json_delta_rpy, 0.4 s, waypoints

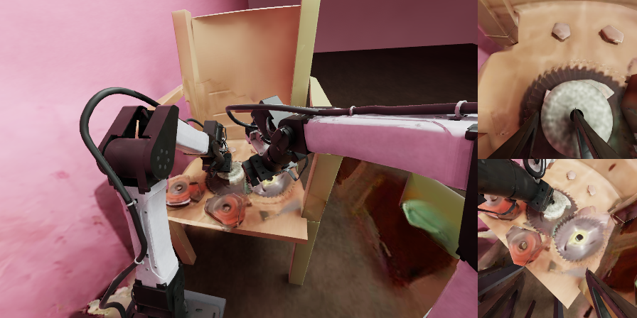R 330 70 65, 41 36 -84, 66 -75 0, 86. L 469 250 -60, 55 7 -83, 10 -100 -2, 49. Camera -80 5 462, 74 23 -63, 21 -97 -11

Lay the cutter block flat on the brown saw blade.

{"right": {"position": {"x": -1.2, "y": -4.4, "z": 0.4}, "rotation": {"roll": -0.6, "pitch": 0.0, "yaw": 0.3}, "grip": 0.94}, "left": {"position": {"x": -11.4, "y": -6.8, "z": -12.7}, "rotation": {"roll": -0.3, "pitch": 2.1, "yaw": 0.0}, "grip": 0.67}}
